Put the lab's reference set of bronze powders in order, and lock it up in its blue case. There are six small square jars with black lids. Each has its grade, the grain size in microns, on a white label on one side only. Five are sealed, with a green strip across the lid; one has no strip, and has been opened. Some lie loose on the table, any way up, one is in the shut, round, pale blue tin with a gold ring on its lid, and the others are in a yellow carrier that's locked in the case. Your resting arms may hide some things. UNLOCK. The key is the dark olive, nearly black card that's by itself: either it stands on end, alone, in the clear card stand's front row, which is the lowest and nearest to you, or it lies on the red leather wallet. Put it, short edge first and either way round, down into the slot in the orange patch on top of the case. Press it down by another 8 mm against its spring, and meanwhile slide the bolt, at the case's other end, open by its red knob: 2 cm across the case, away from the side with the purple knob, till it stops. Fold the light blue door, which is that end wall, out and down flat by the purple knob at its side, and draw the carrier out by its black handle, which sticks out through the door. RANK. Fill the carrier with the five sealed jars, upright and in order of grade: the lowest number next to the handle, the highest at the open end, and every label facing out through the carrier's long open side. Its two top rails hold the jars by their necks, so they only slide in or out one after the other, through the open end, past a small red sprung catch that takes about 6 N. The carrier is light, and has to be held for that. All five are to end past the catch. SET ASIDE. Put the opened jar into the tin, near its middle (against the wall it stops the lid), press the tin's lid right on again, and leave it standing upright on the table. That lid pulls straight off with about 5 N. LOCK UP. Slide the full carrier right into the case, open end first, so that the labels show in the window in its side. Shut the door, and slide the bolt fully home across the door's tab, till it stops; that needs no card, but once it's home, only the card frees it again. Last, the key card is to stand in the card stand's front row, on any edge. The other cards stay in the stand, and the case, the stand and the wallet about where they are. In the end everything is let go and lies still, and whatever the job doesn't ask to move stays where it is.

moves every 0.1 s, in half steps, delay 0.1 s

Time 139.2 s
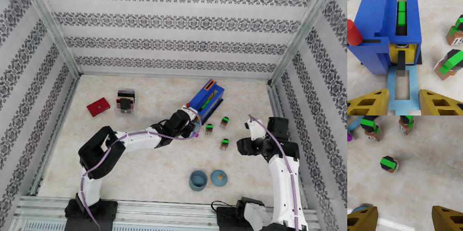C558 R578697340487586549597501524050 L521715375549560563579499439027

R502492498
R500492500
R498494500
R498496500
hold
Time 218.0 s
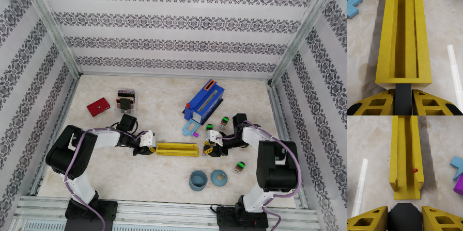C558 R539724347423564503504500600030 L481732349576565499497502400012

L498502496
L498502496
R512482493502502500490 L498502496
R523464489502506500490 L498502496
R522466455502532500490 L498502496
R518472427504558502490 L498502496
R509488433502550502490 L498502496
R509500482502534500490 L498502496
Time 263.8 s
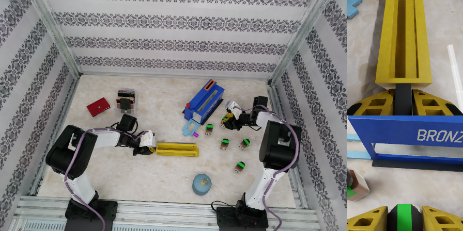C558 R566726387435565541554501584030 L481732349576565499497503400012

R479392437502484500490 L498502496
R470374413508476498490 L498502496
R465382404508474500490 L498502496
R463406398504474502490 L498502496
R459432396498474504490 L498502496
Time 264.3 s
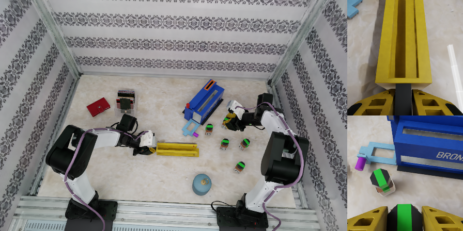C558 R563710376434566536546498589030 L481732349576565499497503400012

R466454418496480506490 L498502496
R456462420496476506490 L498502496
R448466415498474508490 L498502496
R439466405500470508490 L498502496
R436488415500468508490 L498502496
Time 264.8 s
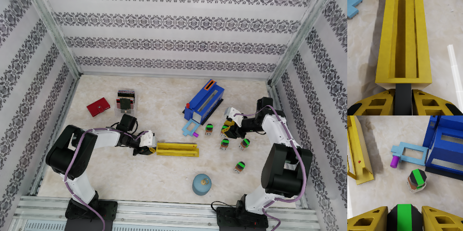C558 R559706364432568527536500593030 L481732349576565499497503400012

R434510431503466510490 L498502496
R435528445503468510490 L498502496
R450520461503476510490 L498502496
R459516480507480510490 L498502496
R466514494511484509490 L498502496
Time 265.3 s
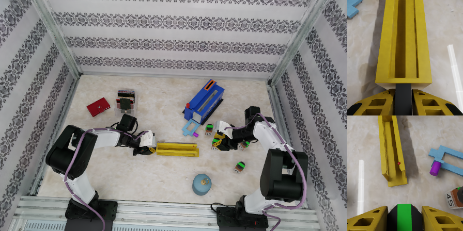C558 R547712350427568510517503599030 L481732349576565499497503400012

R466520494509486510490 L498502496
R468518492505486510490 L498502496
R472512495505488510490 L498502496
R476506499507490510490 L498502496
R478504495505492510490 L498502496
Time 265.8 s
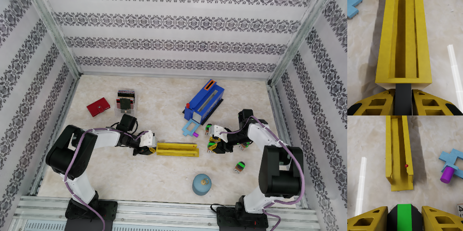C558 R543718348427568506509502600030 L481732349576565499497503400012

R478502495505492510490 L498502496
R478502495505492510490 L498502496
R478504495503492510490 L498502496
R480500495503494510490 L498502496
R484494497503494510490 L498502496
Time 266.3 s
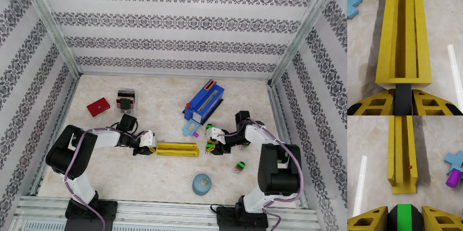C558 R541720347426567504506501600030 L481732349576565499497503400012

R486490497503496510490 L498502496
R488488499503496510490 L498502496
R488488499503496510490 L498502496
R488488499502496508490 L498502496
R490490499500498508490 L498502496
